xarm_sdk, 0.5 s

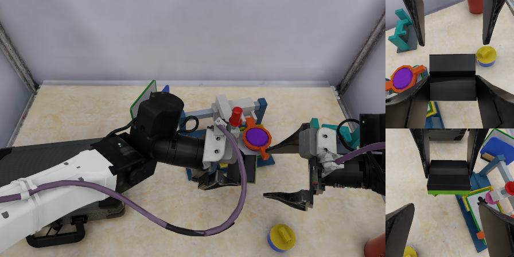R 255 -158 256, 24 92 -32, 95 -15 27, 82. L 270 -97 246, -8 -97 -24, -95 15 -26, 56. Camera 8 5 719, 61 -2 -79, -1 -100 2
right.set_servo_cartesian([255.2, -157.8, 256.4, 139.3, -65.2, 118.9])
right.set_gripper_position(802)
left.set_servo_cartesian([270.4, -96.8, 246.3, -132.8, -68.9, -144.1])
left.set_gripper_position(547)

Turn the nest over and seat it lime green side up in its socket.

right.set_servo_cartesian([256.2, -154.4, 254.4, 139.6, -65.2, 118.7])
right.set_gripper_position(806)
left.set_servo_cartesian([270.2, -96.7, 242.2, -135.0, -69.1, -142.0])
left.set_gripper_position(139)
